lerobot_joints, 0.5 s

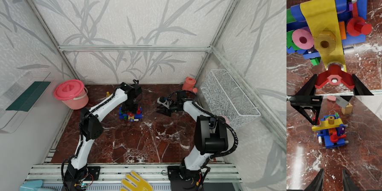R joints -1 101 67 -36 -57 -67, 364 -166 132, 19 84 -51, 97 -22 0, 32. L joints -39 132 129 -89 1 -28, 339 31 116, -4 1 -100, -19 -98 0, 53. Camera -53 -57 797, 64 0 -77, 0 -100 0
{"right_j1.pos": -0.5, "right_j2.pos": 101.1, "right_j3.pos": 66.7, "right_j4.pos": -36.1, "right_j5.pos": -57.1, "right_j6.pos": -66.9, "right_grip.pos": 34, "left_j1.pos": -39.1, "left_j2.pos": 132.1, "left_j3.pos": 128.8, "left_j4.pos": -89.1, "left_j5.pos": 0.7, "left_j6.pos": -27.7, "left_grip.pos": 56}

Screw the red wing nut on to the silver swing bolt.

{"right_j1.pos": -0.5, "right_j2.pos": 101.1, "right_j3.pos": 66.7, "right_j4.pos": -36.1, "right_j5.pos": -57.1, "right_j6.pos": -66.9, "right_grip.pos": 34, "left_j1.pos": -39.4, "left_j2.pos": 132.6, "left_j3.pos": 127.2, "left_j4.pos": -87.8, "left_j5.pos": 0.3, "left_j6.pos": 33.7, "left_grip.pos": 45}
